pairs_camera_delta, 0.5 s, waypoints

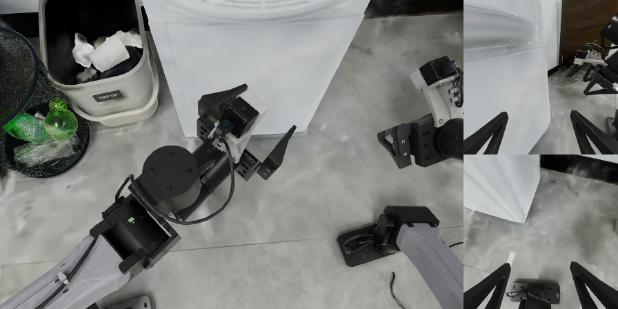R 301 -45 549, -20 -22 95, 94 -32 12, 89. L 48 -62 467, 67 -68 29, 73 67 -14, 91. Camera 745, 0 -35 -94

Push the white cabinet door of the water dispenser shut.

R: position x=+0 y=-3 z=-1 rotation rx=+0.5 ry=-0.1 rz=+0.3 grip=-1 | L: position x=+0 y=+1 z=+5 rotation rx=-1.0 ry=+0.0 rz=-0.5 grip=+1
